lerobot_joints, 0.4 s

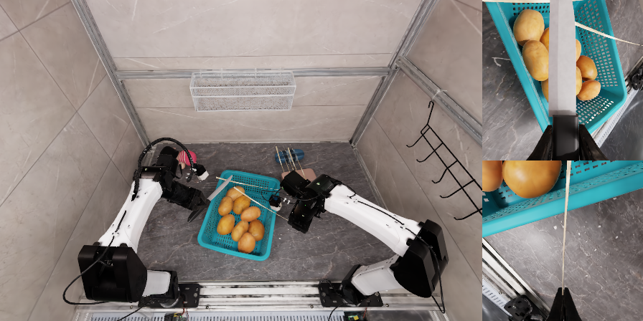R joints 40 83 68 -70 0 -20, 196 -133 152, 5 7 -100, 86 -51 1, 1. L joints -3 78 68 -71 35 23, 250 193 205, 11 -59 -80, -52 -72 46, 24. Camera -133 54 883, 65 1 -76, 0 -100 -1
{"right_j1.pos": 40.0, "right_j2.pos": 82.6, "right_j3.pos": 68.0, "right_j4.pos": -69.9, "right_j5.pos": -0.2, "right_j6.pos": -19.5, "right_grip.pos": 1, "left_j1.pos": -2.8, "left_j2.pos": 78.0, "left_j3.pos": 68.4, "left_j4.pos": -70.5, "left_j5.pos": 35.3, "left_j6.pos": 23.3, "left_grip.pos": 25}

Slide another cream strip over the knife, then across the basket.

{"right_j1.pos": 35.9, "right_j2.pos": 97.3, "right_j3.pos": 82.3, "right_j4.pos": -70.2, "right_j5.pos": -0.3, "right_j6.pos": -35.3, "right_grip.pos": 0, "left_j1.pos": -2.8, "left_j2.pos": 78.0, "left_j3.pos": 68.4, "left_j4.pos": -70.6, "left_j5.pos": 35.3, "left_j6.pos": 23.3, "left_grip.pos": 0}
